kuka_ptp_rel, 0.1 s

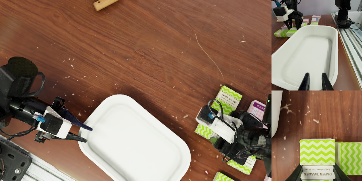R joints 15 103 59 -36 -23 -72, 306 -150 27, 2 42 -91, 100 -2 1, 42. L joints -12 64 6 11 66 49, 146 118 78, 8 -95 -31, -100 -7 -6, 20. Camera 161 -7 774, 18 10 -98, 49 -87 0

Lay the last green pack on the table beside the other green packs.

R: PTP_REL {A1 0.06, A2 -0.04, A3 0.01, A4 -0.01, A5 0.08, A6 0.06}
R: GRIP(34.1)
L: PTP_REL {A1 -0.13, A2 0.45, A3 0.22, A4 0.00, A5 0.10, A6 0.25}
L: GRIP(20.4)
